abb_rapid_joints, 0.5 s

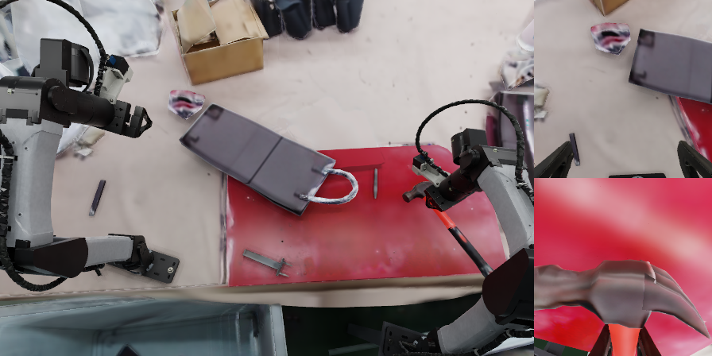R joints 9 113 93 -72 0 -37, 361 -331 87, -3 -1 -100, 71 -70 -2, 22. L joints 12 77 98 -84 7 12, 276 424 295, 45 -2 -89, -3 -100 1, 93. Camera 1 5 884, 35 13 -93, 29 -96 -2
T_ROB_R: MoveAbsJ [8.8,112.7,92.5,-71.6,0.2,-36.8], vmax, fine, tool0;
T_ROB_R: g_MoveTo 22.3;
T_ROB_L: MoveAbsJ [12.2,77.3,97.5,-84.0,7.0,12.4], vmax, fine, tool0;
T_ROB_L: g_MoveTo 93.2;

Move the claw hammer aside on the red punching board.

T_ROB_R: MoveAbsJ [12.7,98.1,78.1,-70.4,0.1,-58.9], vmax, fine, tool0;
T_ROB_R: g_MoveTo 0.0;
